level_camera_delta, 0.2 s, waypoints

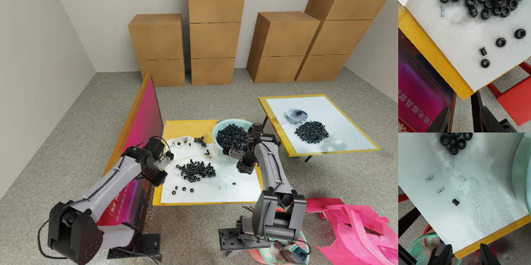R 195 673 392, -12 98 15, 48 -8 87, 31. L -183 693 344, 9 99 14, 82 1 -57, 35. Camera 831, 0 74 68, 100 0 0

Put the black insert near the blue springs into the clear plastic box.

R480580490489424486500 L544586494492524505499
